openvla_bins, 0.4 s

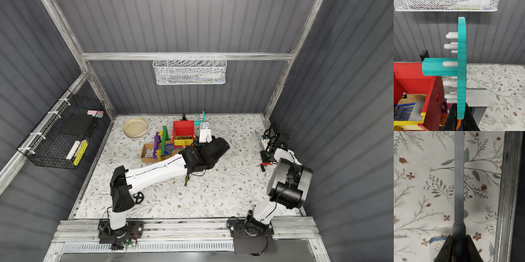R 406 151 943, 11 23 97, 98 -17 -7, 15. L 34 17 753, -3 -55 83, 100 -3 2, 5. Camera 894, -1 -63 -78

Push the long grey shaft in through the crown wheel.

119 114 115 159 129 81 0 128 128 128 128 128 128 0
